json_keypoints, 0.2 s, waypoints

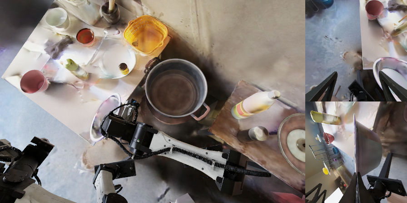R 219 149 203, 36 53 -76, -42 -64 -64, 3. L 152 426 279, 40 39 -83, 71 -70 1, 94. Camera 131 -33 826, 23 1 -97, -16 -99 -5
{"right": {"points": [176.1, 84.9, 295.0, 224.2, 156.3, 210.6, 214.5, 141.6, 195.8]}, "left": {"points": [104.6, 379.0, 378.6, 192.6, 386.0, 279.4, 111.6, 466.3, 278.7]}}

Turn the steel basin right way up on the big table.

{"right": {"points": [171.5, 85.6, 307.2, 232.1, 163.8, 238.6, 224.3, 153.6, 223.1]}, "left": {"points": [104.4, 378.8, 378.8, 192.6, 386.0, 279.6, 111.6, 466.2, 279.0]}}
